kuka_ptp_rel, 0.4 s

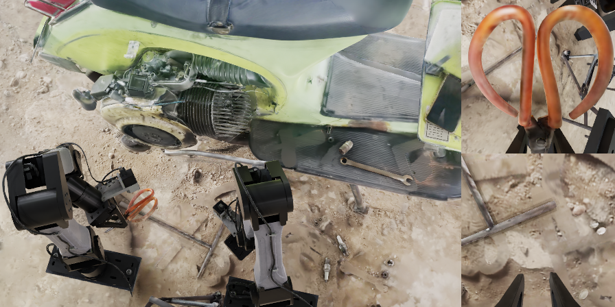R joints 23 119 14 28 -8 -32, 162 -109 63, 13 22 -97, 82 -57 -2, 28. L joints 25 94 30 -54 30 78, 119 180 197, -15 -62 -77, -66 -52 55, 26. Camera -155 -150 1559, 34 7 -94, 21 -98 0

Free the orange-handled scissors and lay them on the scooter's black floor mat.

R: PTP_REL {A1 -11.59, A2 -5.50, A3 -0.91, A4 -6.98, A5 0.56, A6 -4.02}
R: GRIP(27.7)
L: PTP_REL {A1 -17.21, A2 -14.67, A3 0.21, A4 -0.25, A5 0.47, A6 -15.47}
L: GRIP(0.0)
